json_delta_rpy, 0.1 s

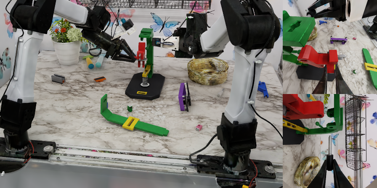R 435 -115 205, 88 42 -24, 28 -2 96, 15. L 389 32 150, 0 -86 -50, -100 -1 2, 16. Camera -722 -154 617, 87 12 -48, 14 -99 0

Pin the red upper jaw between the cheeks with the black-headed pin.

{"right": {"grip": 0.00}, "left": {"position": {"x": 1.4, "y": -1.4, "z": -0.1}, "rotation": {"roll": 0.0, "pitch": -0.4, "yaw": -0.2}, "grip": 0.00}}
